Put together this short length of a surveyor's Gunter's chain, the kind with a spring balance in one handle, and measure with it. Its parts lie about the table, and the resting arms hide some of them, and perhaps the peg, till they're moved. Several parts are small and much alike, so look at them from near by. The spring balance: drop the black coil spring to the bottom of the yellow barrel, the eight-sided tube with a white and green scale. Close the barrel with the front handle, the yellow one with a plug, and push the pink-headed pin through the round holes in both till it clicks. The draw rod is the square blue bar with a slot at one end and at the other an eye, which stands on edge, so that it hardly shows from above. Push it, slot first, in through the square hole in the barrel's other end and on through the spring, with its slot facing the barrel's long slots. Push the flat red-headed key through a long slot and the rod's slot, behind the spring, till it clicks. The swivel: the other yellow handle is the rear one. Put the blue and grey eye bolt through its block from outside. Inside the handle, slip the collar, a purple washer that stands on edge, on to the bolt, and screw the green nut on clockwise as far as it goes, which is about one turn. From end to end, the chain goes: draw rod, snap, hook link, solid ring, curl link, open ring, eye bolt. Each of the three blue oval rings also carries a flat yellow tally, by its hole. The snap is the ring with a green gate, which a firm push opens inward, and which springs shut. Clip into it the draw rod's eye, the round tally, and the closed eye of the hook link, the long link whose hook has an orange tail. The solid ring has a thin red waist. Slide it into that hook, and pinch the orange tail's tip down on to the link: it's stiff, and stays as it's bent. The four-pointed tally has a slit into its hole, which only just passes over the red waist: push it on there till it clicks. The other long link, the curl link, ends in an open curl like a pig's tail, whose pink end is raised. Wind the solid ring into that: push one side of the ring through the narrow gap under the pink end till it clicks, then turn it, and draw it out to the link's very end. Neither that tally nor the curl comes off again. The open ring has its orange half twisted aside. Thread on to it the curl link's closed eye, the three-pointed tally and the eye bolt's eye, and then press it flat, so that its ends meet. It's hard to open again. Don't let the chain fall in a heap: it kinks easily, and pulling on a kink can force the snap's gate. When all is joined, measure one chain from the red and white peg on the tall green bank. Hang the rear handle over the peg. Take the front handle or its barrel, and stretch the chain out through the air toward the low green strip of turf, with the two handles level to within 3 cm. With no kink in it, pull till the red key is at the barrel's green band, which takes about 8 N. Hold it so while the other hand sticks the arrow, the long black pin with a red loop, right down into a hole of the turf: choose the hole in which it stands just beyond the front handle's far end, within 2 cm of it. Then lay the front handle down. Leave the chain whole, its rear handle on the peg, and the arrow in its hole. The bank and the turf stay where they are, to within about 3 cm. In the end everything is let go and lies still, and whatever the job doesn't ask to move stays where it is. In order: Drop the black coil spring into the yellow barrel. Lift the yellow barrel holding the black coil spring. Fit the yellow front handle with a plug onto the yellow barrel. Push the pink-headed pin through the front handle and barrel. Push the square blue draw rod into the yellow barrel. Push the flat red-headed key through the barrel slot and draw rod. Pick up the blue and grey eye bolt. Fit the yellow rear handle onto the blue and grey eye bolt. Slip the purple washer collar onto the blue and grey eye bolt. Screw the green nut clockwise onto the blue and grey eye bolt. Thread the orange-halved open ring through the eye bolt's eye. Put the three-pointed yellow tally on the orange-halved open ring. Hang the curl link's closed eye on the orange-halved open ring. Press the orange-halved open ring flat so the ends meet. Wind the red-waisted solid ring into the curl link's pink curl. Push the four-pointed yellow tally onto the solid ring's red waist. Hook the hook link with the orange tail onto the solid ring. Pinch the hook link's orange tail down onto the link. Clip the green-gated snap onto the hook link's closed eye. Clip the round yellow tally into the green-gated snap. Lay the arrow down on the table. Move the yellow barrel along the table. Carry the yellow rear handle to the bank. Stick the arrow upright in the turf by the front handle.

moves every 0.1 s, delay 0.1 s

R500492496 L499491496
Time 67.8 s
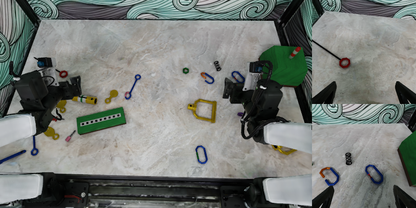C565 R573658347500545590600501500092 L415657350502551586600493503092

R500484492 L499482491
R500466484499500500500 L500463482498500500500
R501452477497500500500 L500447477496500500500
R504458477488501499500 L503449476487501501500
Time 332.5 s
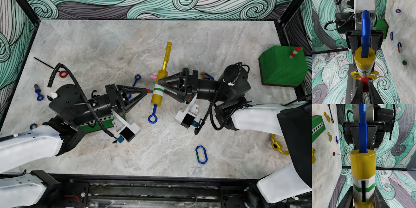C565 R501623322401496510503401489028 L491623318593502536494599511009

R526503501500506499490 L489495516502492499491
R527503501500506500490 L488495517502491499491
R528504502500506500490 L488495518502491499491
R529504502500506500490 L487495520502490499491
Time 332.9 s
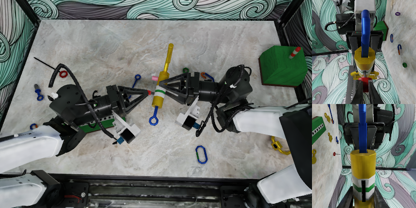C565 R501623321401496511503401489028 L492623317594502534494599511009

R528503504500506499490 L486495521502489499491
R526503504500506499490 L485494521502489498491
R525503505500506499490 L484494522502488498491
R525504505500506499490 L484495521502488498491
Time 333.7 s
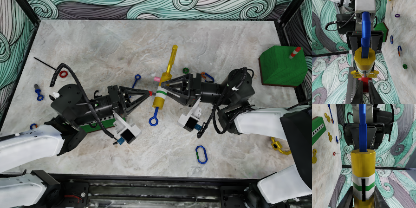C565 R503623321401495511503401489028 L493623316595502532494599511009

R523503505500506499490 L483495521502488498491
R523503505500506499490 L483495521501488499491
R523503505500506499490 L483495521501488499491
R523503505500506499490 L484495521501488499491
R523503505500506499490 L484495521502488498491
R523503505500506499490 L484495521502488498491
R523503505500505499490 L483494521502488498491
R523503505500505499490 L483495521502488498491
R523503505500506499490 L483495521501488499491
R500500500500500500490 L483495521501488499491
L484495521501488499491
R497499503 L484495521501488499491
L485496520501488499491
L487497518501489499491
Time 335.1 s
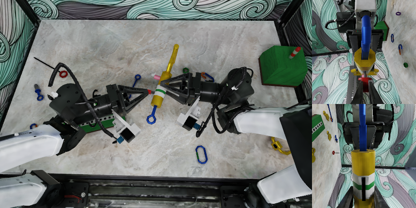C565 R502622322401495512504401488028 L492623318594501534494599512009

R502501498 L488497517501490499491
R502502498 L488497517501490499491
R502502498 L488497517500490499491
R502502498 L488498517500490499491
R502502497 L489498516500490499491
R502502497 L489498516500490499491
R502502497 L489498516500490499491
R502502497 L489498516500490499491
R502502497 L489498516500490499491
R502501497 L489498516500490499491
R502502497 L489498516500490499491
R502502497 L489498516500490499491
R502502497 L489498516500490499491
R502502497 L489498516500490499491
R502502497 L489498516500490499491
R502501497 L489498516500490499491
R502502497 L489498516500490499491
R502502497 L489498516500490499491
R502502497 L489498516501490499491
R502502497 L489498516501490499491
R501501498500497499490 L489498516500490499491
R500501499500495499490 L489498516500490499491
R499501500500493499490 L489498516500490499491
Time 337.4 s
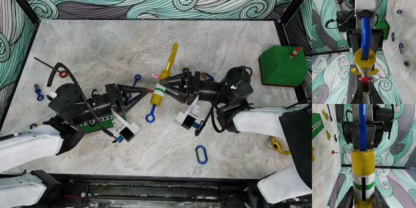C565 R501622323401495512504401488028 L491622318593501536495599512009

R499502499500492498490 L490498515500491500491
R499502497500491498490 L491499513500492500491
R500502496500490498490 L493499511500493500491
R500502496500489498490 L494499510500494500491
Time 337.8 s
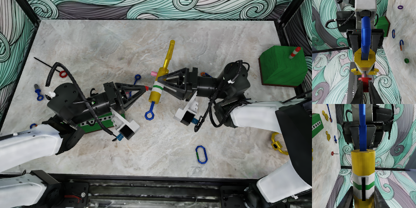C565 R500622324400495508504401488028 L490622320592500538494599513009

R499502495500489498490 L494500509500494500491
R499502494500489497490 L495500508500495500491
R499502494500488497490 L495500507500496500491
R499502493500488497490 L496500506500496500491
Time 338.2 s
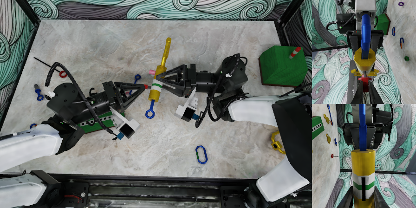C565 R499621326400496501504401487028 L489622321591500540494599513009

R499503493500487498490 L497501505499497500491
R497503491500488498490 L498501504
R495503489499488498490 L498501504
R494503488499489498490 L499501503
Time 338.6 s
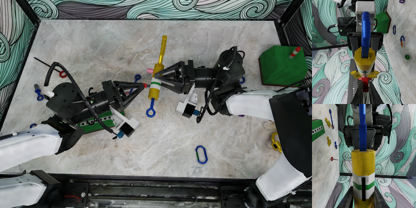C565 R498621327400497496504401487028 L489622322591500542494599513009

R492503488499490498490 L499501502
R493503487499491498490
R494503486499492498490
R495503486499492498490
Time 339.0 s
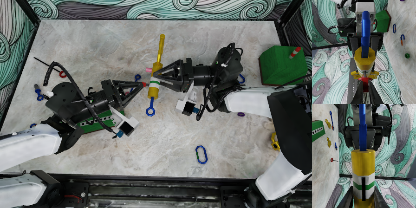C565 R497621328400497494504401487028 L488622322591500543494599513009

R496503486499492498490
R496502486499492498490
R496502486499492499490
R496502485500492499490
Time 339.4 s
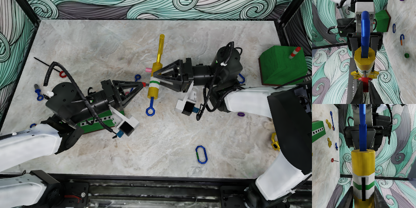C565 R497621328400497494503401488028 L488622322590500543494599513009

R496502485500492499490
R495502485500492499490
R495502485500492499490
R496502485500492499490
R496502485500492499490
R496502485500492499490
R496502485500492499490
R496502485500492499490
R496502485500492499490 L503500499
R497502487500493499490 L505500499
R497501488500494499490 L506500500
R497501491500496499490 L506500500
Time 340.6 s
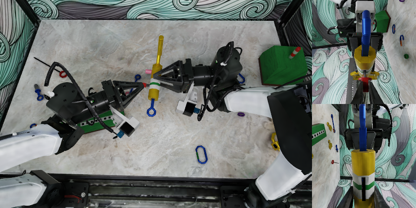C565 R497622326401498490503401488028 L489622322590500543494599512009

R497500493 L506500501
R497500495 L508499500501501499491
R497499496 L509499499
R497499497 L510499499501503499491
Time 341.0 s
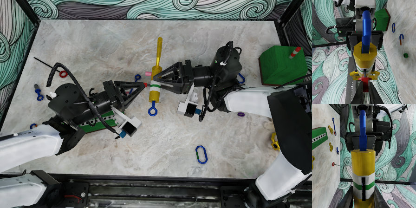C565 R497622325401498488503401488028 L490622323589501545494599511009

R496498497 L511498498501503499491
R496498497 L512498497501504499491
R497498497 L512498496501504499491
R496498497 L511498496501505499491
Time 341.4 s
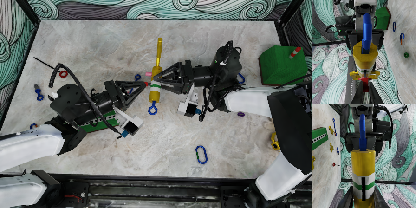C565 R498622326401499488503401489028 L490623323588500547494599511009

R496498496 L511498495501505500491
R495498496 L510498495502506500491
R495498496 L510498495502506500491
R495498496 L510498494502506500491
